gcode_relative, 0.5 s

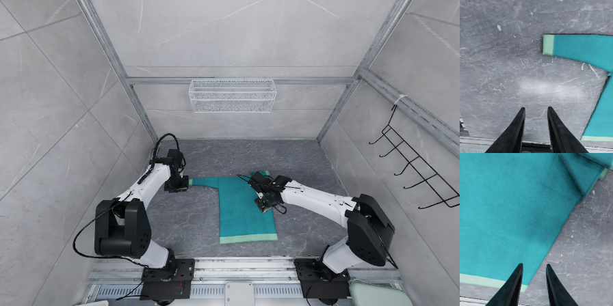R 244 -107 73, 20 -6 -98, 47 -87 15, 34. L 305 297 98, 10 2 -99, 12 -99 -1, 33. Camera -47 64 799, 64 0 -77, 0 -100 0

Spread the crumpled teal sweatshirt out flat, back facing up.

T1 G91 G1 X23.0 Y-11.0 Z-5.1 A1.4 B3.7 C-9.1 S34.3
T2 G91 G1 X7.2 Y-52.9 Z-10.7 A-0.1 B2.2 C-3.8 S34.2
